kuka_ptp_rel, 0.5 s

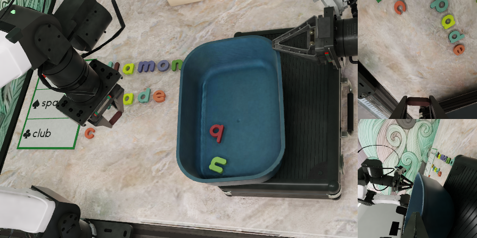R joints 15 115 42 65 -75 68, 320 -48 132, -1 100 -4, 24 -3 -97, 0. L joints -21 78 60 -74 -1 -83, 197 232 129, -2 2 -100, 89 -46 -3, 28. Camera -121 -205 779, 40 40 -83, 17 -92 -36

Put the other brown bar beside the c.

L: PTP_REL {A1 15.11, A2 1.71, A3 -7.19, A4 8.92, A5 0.13, A6 1.30}
L: GRIP(24.2)
